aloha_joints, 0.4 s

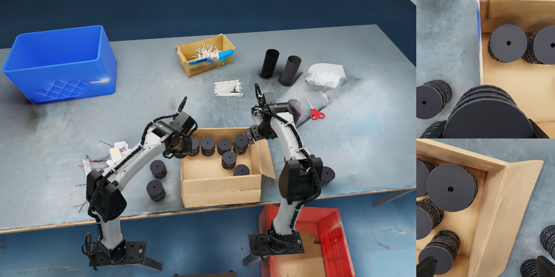R joints 3 107 101 -72 -1 -11, 398 -286 176, 20 3 -98, 23 -97 2, 94. L joints -40 111 106 -67 -12 -37, 360 57 190, 37 -4 -93, -1 -100 4, 67. Camera -125 -37 996, 55 -3 -84, -6 -100 0
[-0.692, 1.940, 1.857, -1.170, -0.202, -0.653, 0.71, 0.051, 1.876, 1.761, -1.253, -0.022, -0.185, 1.00]

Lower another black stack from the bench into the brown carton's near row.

[-0.753, 2.096, 2.094, -1.294, -0.253, -0.737, 0.27, -0.142, 1.940, 1.797, -1.375, -0.028, -0.311, 1.00]
